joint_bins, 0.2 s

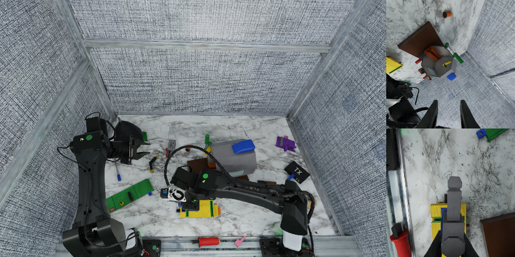R joints 68 111 95 -56 -5 -19, 152 108 120, 3 29 -96, 100 -4 2, 21. L joints 17 80 87 -78 52 -67, 294 252 299, 41 -70 -58, 81 -1 59, 28. Camera -92 98 900, 63 -3 -78, -1 -100 3

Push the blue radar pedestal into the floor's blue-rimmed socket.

128 127 127 128 127 128 0 128 128 128 128 128 128 78
